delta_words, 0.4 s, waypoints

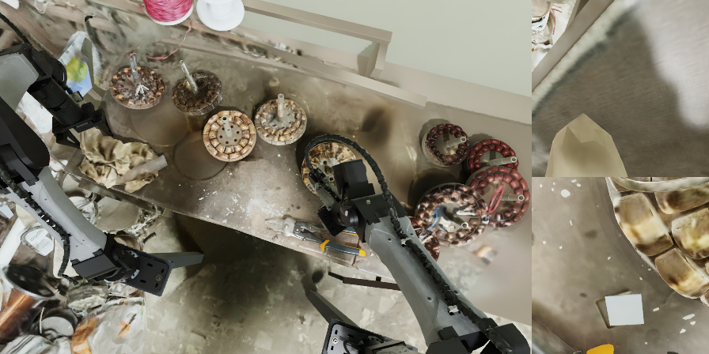R 167 725 88, -9 99 11, 83 1 56, 42. L -462 738 290, 15 94 -31, 91 0 42, 83. Camera 762, 0 97 24, 100 -1 0

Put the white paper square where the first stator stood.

R left 5 down 21 away 11 tipaway 1 cw 1 close 1 L left 13 up 69 away 25 tipaway 7 tipleft 4 open 1
